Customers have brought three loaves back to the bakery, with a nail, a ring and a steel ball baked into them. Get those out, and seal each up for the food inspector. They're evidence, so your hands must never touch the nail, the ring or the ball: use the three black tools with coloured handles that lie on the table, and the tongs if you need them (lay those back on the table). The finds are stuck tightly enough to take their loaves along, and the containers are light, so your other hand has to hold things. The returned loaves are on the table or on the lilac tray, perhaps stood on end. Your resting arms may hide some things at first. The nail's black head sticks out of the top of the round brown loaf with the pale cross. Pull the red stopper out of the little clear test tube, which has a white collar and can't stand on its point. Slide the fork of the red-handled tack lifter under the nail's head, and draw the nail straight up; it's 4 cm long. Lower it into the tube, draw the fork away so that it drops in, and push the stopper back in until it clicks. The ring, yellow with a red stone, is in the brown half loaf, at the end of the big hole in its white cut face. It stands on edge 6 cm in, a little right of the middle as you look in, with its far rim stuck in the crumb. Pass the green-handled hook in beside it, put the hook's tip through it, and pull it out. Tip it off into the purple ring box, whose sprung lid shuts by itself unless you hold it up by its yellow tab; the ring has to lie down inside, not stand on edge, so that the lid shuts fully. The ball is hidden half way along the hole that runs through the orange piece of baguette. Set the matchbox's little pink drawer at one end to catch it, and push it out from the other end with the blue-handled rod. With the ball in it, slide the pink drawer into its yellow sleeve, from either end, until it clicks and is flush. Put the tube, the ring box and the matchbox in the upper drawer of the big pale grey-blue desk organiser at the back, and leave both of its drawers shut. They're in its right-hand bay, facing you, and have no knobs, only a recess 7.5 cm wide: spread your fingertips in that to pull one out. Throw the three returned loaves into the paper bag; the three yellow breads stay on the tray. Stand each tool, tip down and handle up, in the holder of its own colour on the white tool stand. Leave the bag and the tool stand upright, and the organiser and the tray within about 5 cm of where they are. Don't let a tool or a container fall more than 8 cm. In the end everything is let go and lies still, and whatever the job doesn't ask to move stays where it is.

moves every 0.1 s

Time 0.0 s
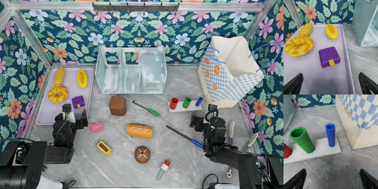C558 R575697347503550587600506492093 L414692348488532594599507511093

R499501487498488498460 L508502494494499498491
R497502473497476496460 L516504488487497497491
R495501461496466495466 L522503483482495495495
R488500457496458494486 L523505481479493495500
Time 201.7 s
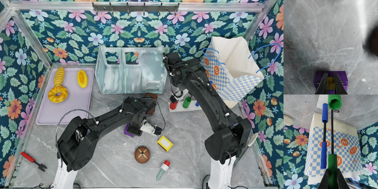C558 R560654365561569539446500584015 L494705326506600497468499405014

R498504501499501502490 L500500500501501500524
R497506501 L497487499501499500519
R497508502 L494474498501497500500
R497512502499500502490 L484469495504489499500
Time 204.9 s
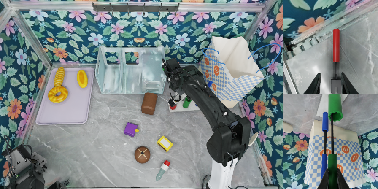C558 R560662364560570538447499585015 L376700285447581525547504588035

L490487514509500506500
L492489511507500505500
L492490509506499505500
L493492507505499505500
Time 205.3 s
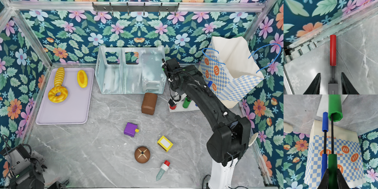C558 R560663364560570538447499585015 L375698287445578529547500588035

L495494505503499504500
L497497502
L498499500
L498500498
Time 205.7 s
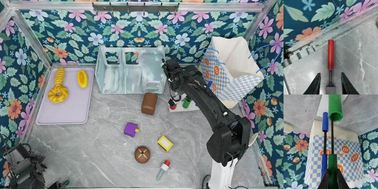C558 R560663364560570538447499585015 L374696289443576532548499588035

L499501497
L499501498
L500501498
hold
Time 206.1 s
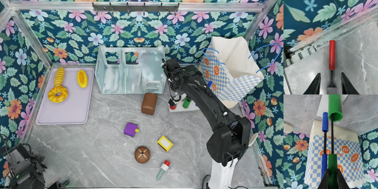C558 R560663364560570538447499585015 L374696288442575531547500588035

hold
hold
R500508501 L499510502500502499500
R500515501 L497517504
R500514501 L497517504
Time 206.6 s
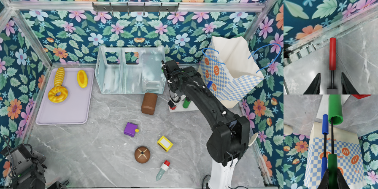C558 R560666364560570538447500585015 L374700288443577529547501588035

R500513501 L495512507501503500500
R500511501 L492506510503503502500
R500511501 L492507511504504502500
R499505501 L494505509503504501500
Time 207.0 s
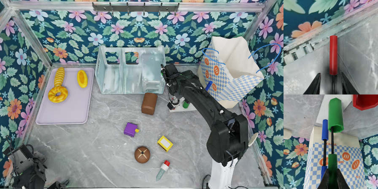C558 R560671364560570538447500585015 L373705288444578528547502588035

R499503501 L495503509503503501500
R499503501 L494501510504503502500
R500504501 L495503509503503501500
R500505501 L495505507503503501500
